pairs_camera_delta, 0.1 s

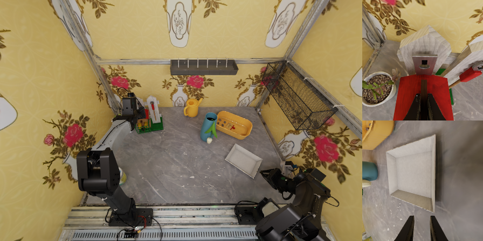R 428 279 694, -26 3 96, 60 79 14, 20. L -258 -57 819, -9 -25 96, 98 -18 5, 8. Camera 802, -1 -64 -77

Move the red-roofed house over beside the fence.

R: rotation rx=+0.1 ry=-0.1 rz=+0.0 grip=+1 | L: position x=+0 y=-6 z=+3 rotation rx=+0.6 ry=+0.0 rz=+0.0 grip=-8
